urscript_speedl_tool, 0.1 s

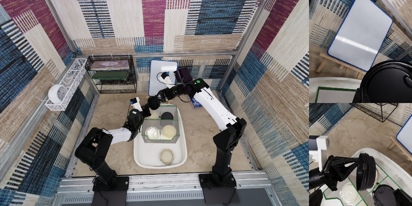R 31 570 539, -69 65 33, 63 31 71, 92. L -59 682 560, 37 9 92, 77 -59 -25, 1. Camera 891, -2 77 64, 100 2 0

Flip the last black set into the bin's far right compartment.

speedl(in_tool([0.001, -0.002, 0.035, 0.00, 0.00, 0.00]), a=5) # right
rq_move(0) # right
speedl(in_tool([-0.023, -0.015, -0.006, 0.07, -0.09, 0.01]), a=5) # left
rq_move(255) # left
